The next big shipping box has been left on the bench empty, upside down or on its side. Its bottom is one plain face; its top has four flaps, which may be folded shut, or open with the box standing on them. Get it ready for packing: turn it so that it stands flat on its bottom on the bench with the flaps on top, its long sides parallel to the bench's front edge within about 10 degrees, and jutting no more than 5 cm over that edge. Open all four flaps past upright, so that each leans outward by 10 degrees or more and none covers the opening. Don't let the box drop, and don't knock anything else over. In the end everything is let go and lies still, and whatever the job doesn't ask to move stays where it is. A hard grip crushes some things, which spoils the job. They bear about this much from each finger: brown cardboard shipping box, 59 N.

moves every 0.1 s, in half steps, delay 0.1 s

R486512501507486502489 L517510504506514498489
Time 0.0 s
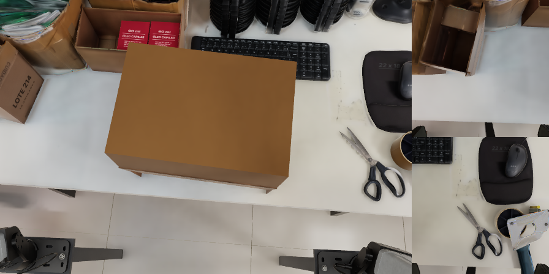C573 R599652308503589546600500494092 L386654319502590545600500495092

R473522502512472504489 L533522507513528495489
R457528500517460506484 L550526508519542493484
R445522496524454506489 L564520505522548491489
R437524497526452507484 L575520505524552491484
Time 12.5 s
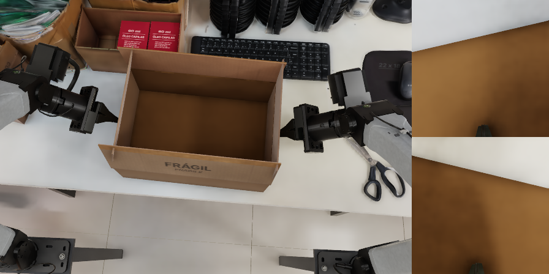C573 R536707313426567505507515401000 L449706322574567493525483595000

R472490506505488513500 L536492494501512485500
R471488503505488513500 L535492491501512485500
R470488501505488513500 L536490488499512486500
R471488498504490511500 L535490486499512486500
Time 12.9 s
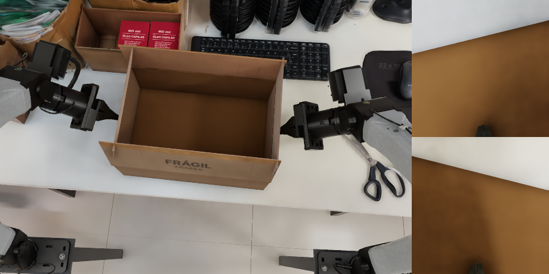C573 R536707314426567505508516402000 L449706323574567492526482595000

R471486498504490511500 L535490486499510486500
R471486496504490511500 L535490486499510486500
R471486496504490511500 L535490484499510486500
R471486496504490511500 L535490484499510486500
R471488496504490511500 L535490484499510486500
R480492499503494507500 L522494491498506490500
R491496499501496504500 L511496496499504496500
R501498497501498502500 L499498498499502498500
R512500498500500500500 L487500501500500500500
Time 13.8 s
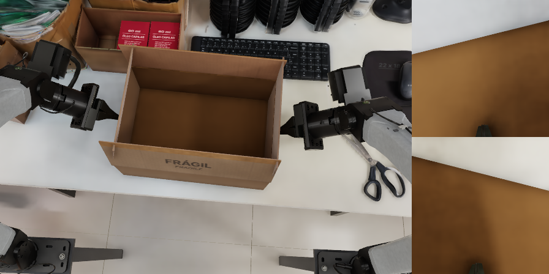C573 R536707314426567505508516402000 L449706323574567492526482595000

R518488497511494489500 L482488505514506508500
R523476498524490478500 L480478510525510516500
R526458505537486468500 L479462517539514523500
R530444512547486460500 L472450522548514531500
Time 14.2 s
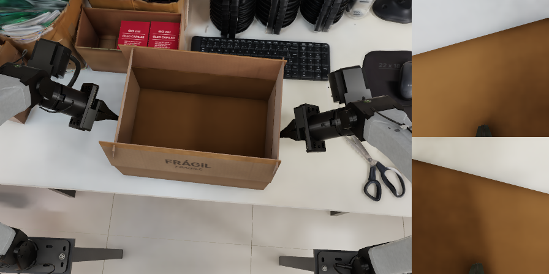C573 R538705312430571503513517402000 L448705323571570492532479593000

R527426513550486457500 L473426519554514535500
R528418513547486454500 L474414516553514537500
R529406514546488452500 L476404516552514540500
R530400516548488452500 L477400518553514542500
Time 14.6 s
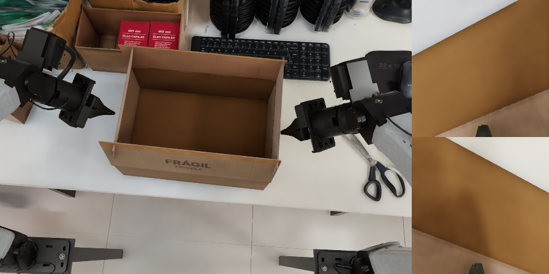C573 R539692311443581510527531409000 L446692323560580501544466583000

R526392518547490450500 L485394517553512542500
R524386518546490448500 L491388516553512542500
R512384521544492448500 L510386513551510543500
R502386523545494450500 L521388511549508543500
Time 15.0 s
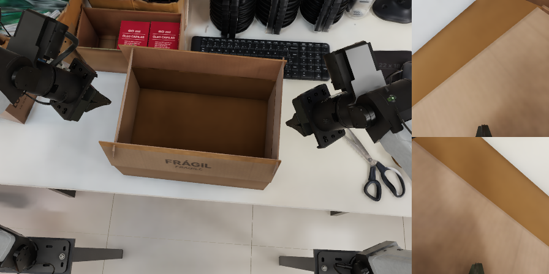C573 R538673311459589521544539419000 L450674323547588513560458568000

R487418527538498455500 L535418512543504539500
R476454531530500456500 L543454518538500537500
R484484530520506464500 L528490521525494531500
R484512530518508469500 L529516519519490527500
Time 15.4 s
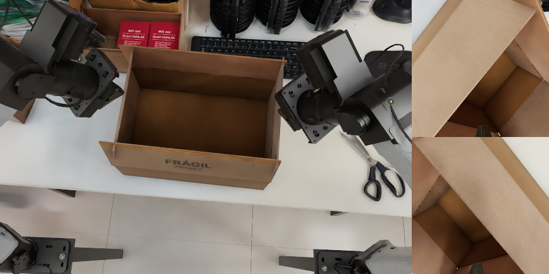C573 R529662312472591531558542430000 L461662321536590525572456553000

R480528527520508473500 L532528517520490524500
R482528524517508478500 L529528514518492519500
R500550522514508480500 L510544520517492515500
R516570519510508481500 L488562524516492513500
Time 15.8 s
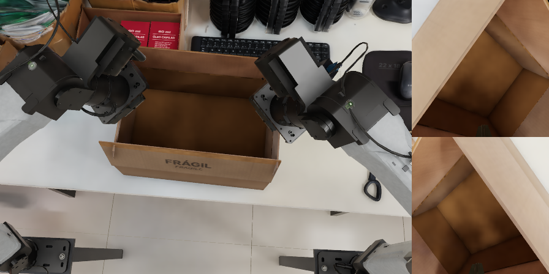C573 R523665314477590537562543434000 L469666321531590530576457549000

R544570509506506483500 L447570518510494515500
R566550500505504485500 L417554513508496514500
R562516500509502490500 L429514510511498506500
R572490502511502496500 L419486518513496501500
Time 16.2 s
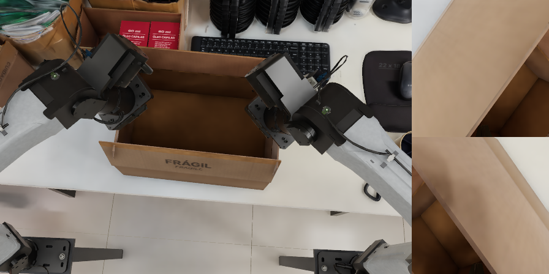C573 R527677314483592536564538433000 L463678322526592530578461550000

R577488500511500496500 L411482515510500503500
R585494497507500495500 L399484516508500503500
R582504496507498495500 L396496514506502504500
R581512494505498496500 L396512508504504505500
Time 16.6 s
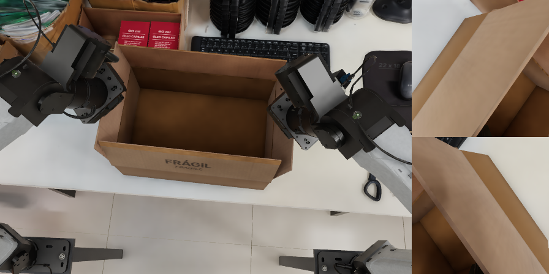C573 R536675313481591537564540434000 L451675325528590533577458549000

R574518493505496496500 L403522505502504506500
R567518496507496495500 L422522502501506504500
R561520496507494497500 L437520503503508501500
R536502503509494496500 L468500495502512499500
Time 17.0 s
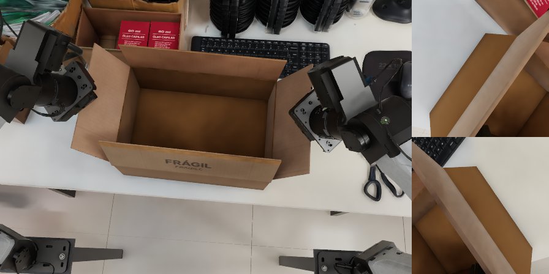C573 R545678313480590538564542435000 L439678326528591530578460548000

R508484510512492498500 L494482485500512500500
R474474521516492498500 L529472474497514499500
R451468534521494498500 L553464475499512498500
R440470540521496498500 L566470477497510499500
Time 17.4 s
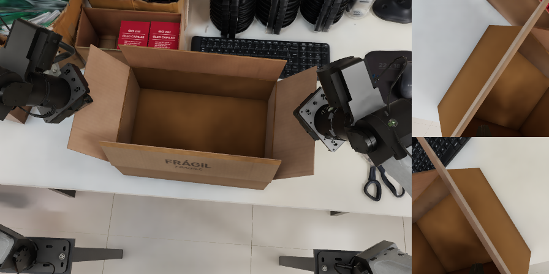C573 R541675315475588541567546442000 L443675322532591525581460542000

R442484544520502497500 L567486474491506499500
R443490548522504496500 L567494474490504497500
R442492548524506495500 L569496473490502497500
R445496551524506495500 L568500470490502497500
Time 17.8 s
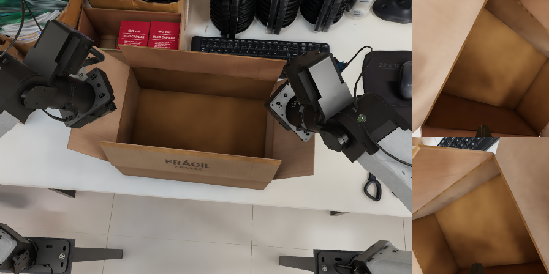C573 R527674320471583547570552451000 L456673316536592517584461538000

R446498555522508496500 L567504468489502498500
R450500558522508496500 L566506466489502498500
R452504564522508496500 L564510465490500497500
R457506570522508496500 L558516462492498497500
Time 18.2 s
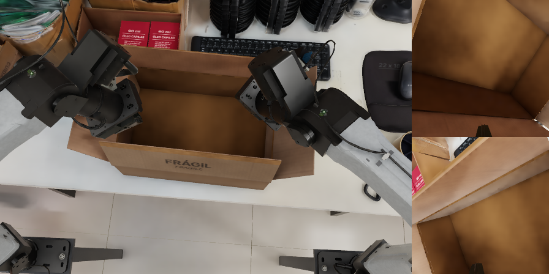C573 R515675328468578554570558458000 L468674309538592508586462535000

R462508573519508495500 L555518464492498497500
R477500580517508494500 L540508453495496498500
R489490588515508494500 L523502437496494501500
R497482598515506494500 L513494428498494501500
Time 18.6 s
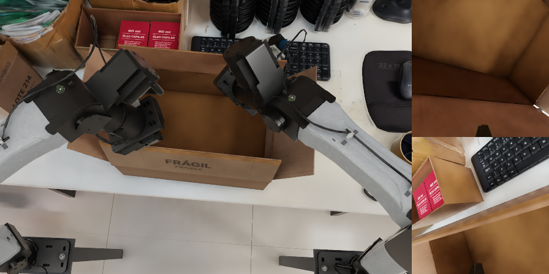C573 R506677338467575557570560461000 L478676299540592502586462534000

R508484576513506495500 L498494451500492500500
R524496572509506495500 L485496450504490500500
R526504572506506493500 L478506442504488500500
R528510579504506494500 L474512433505490502500
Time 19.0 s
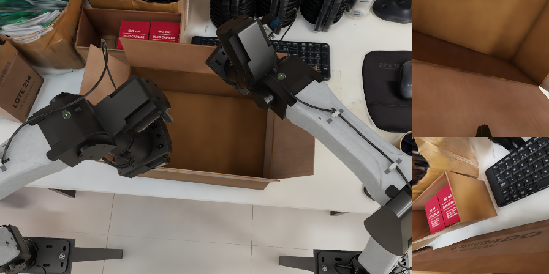C573 R505676349467573560569562463000 L479675287541591498586462533000

R530522578504506494500 L474518439507488502500
R530530576504504494500 L474526450508486503500
R527500554504504494500 L474504476508486503500
R526470535505504496500 L472476500508486503500
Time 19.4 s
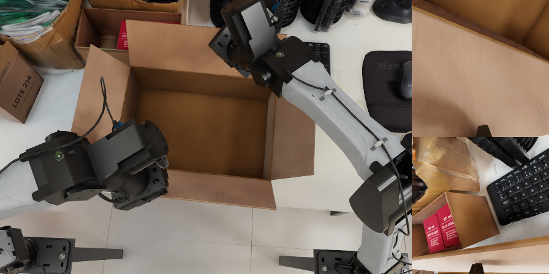C573 R507680359469574560570561462000 L478677275541591498586462533000

R533422502506504498500 L467436532508488503500
R539394485507504497500 L467398553510490498500
R537416490508506499500 L484418553512492493500
R529428504513506501500 L492466540511494496500
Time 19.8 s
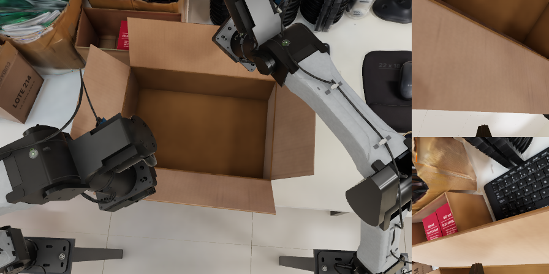C573 R508673356469576557571558461000 L474664279542591501585461536000

R528446506513506501500 L493502522506496504500
R528456506511506500500 L492508518504496505500
R528458506511506500500 L492504518506496504500
R528458506511506500500 L490500519507496502500
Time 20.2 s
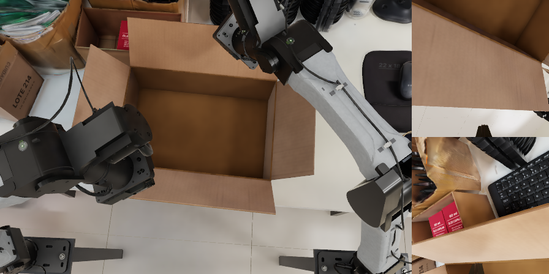C573 R508671357469575558571559461000 L474665279541591500585462536000

R526462505510506498500 L493500516505496502500
R519474504508506499500 L494500513505496502500
R510492505506504498500 L495500508
R506504504 L496500506
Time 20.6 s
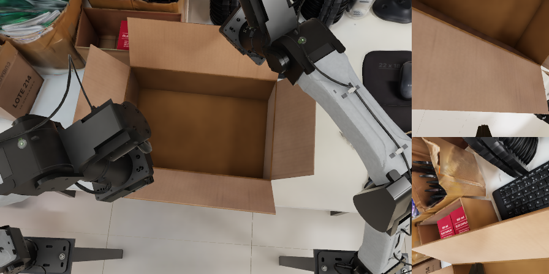C573 R511665357469572562570562463000 L473665280540592502585462536000

R503512503 L498500505
R502514499
R502512499
R499510498
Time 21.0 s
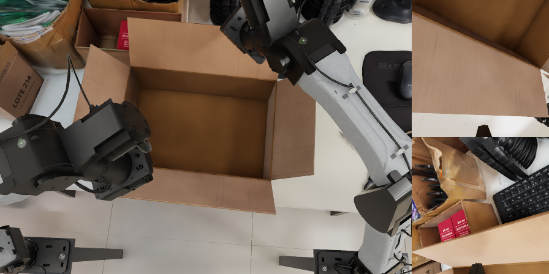C573 R512666357470572563570561463000 L473665281540592503585462536000

R499504498
hold
hold
hold
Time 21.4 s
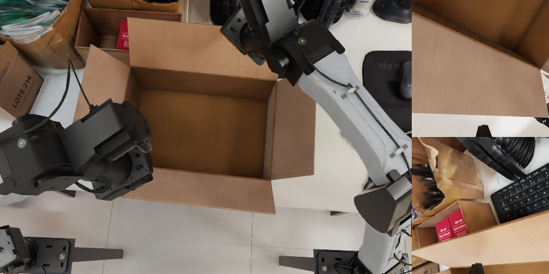C573 R512666357471573562570561462000 L473665281540592503585462536000

hold
R519488482496498495514 L480488514505502502514
R541476463495498491514 L458476529510502505514
R556462450496496489510 L443464541516504507510
R541462467500496494500 L462466530516506502500
R542470464499496492515 L460464530518508502515
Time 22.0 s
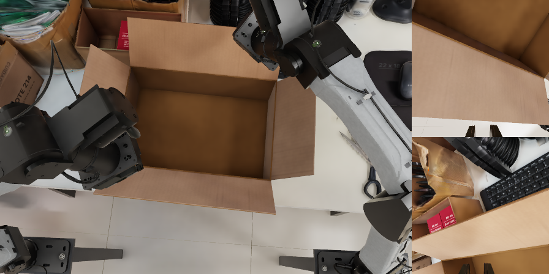C573 R519661351473575561573557462013 L466662287535593507586465536014

R548486458494494490515 L451468534519508504515
R557488448490494487508 L437464544522506507508
R540486465496494491500 L456470530519508504500
R538486464496494491516 L454474531519510505516
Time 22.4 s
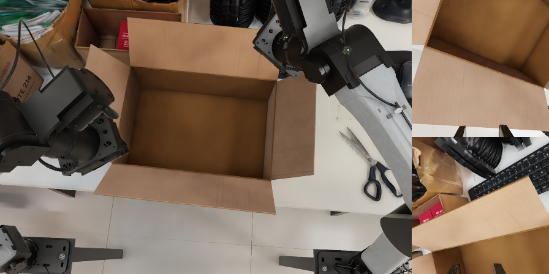C573 R528657344477578559576552461028 L458658293533594514588465532029

R545498455493492488516 L447480535518510508516
R559500447490492485507 L434478545521508509508
R541496463495494491500 L454480531517508506500
R539492463495494491516 L453480529519510505516
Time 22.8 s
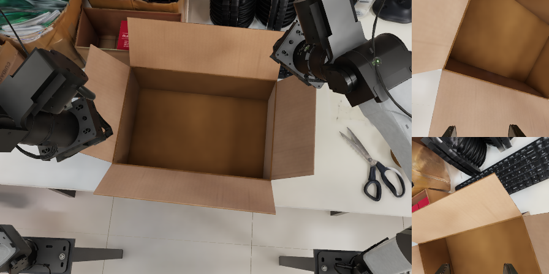C573 R536655337481580556580546462043 L449656299529594520590466529044

R545502455491492488516 L447482534520510507516
R556506446490492487508 L433484543521508511507
R539502461495492491500 L453488527516510509500
R539498461495492491516 L453492529517512511516
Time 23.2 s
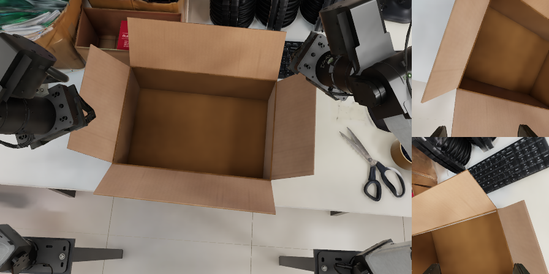C573 R545653329484583554583541462059 L440654306526592528591467524059

R545502455489492489516 L448492533517510511516
R551506450489492487507 L440492540520508512508
R536502465493492492500 L455496528514510509500
R529502469493492492516 L462500523513510510516
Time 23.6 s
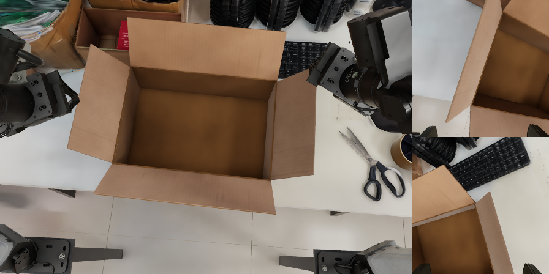C573 R554652322488585552586535463074 L432652312523591535593469520075

R523508472491492493516 L467504521510510509516
R522510474491494493508 L469506519507508508507
R519508478492494495500 L473506515507508508500
R516506481492494497500 L479506512507508506500
